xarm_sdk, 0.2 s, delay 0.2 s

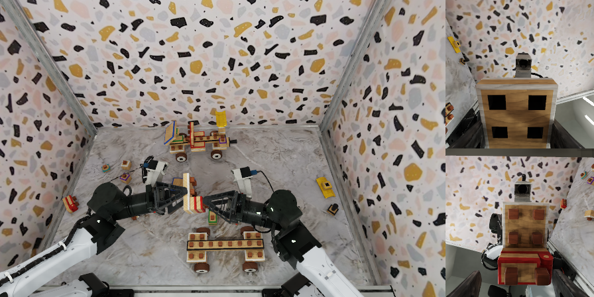R 174 -57 330, 23 97 4, 30 -3 -95, 77. L 204 10 326, 17 -98 9, -28 4 96, 63. Camera -118 -107 907, 63 2 -77, 0 -100 -3
right.set_servo_cartesian([173.8, -56.6, 330.2, -87.4, -17.5, -13.8])
right.set_gripper_position(700)
left.set_servo_cartesian([203.9, 9.9, 325.8, 84.8, -15.6, 11.4])
left.set_gripper_position(571)

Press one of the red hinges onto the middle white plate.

right.set_servo_cartesian([150.4, -106.2, 357.6, -89.2, -15.5, -12.3])
right.set_gripper_position(701)
left.set_servo_cartesian([186.4, 58.9, 310.3, 86.6, -6.3, 8.8])
left.set_gripper_position(201)
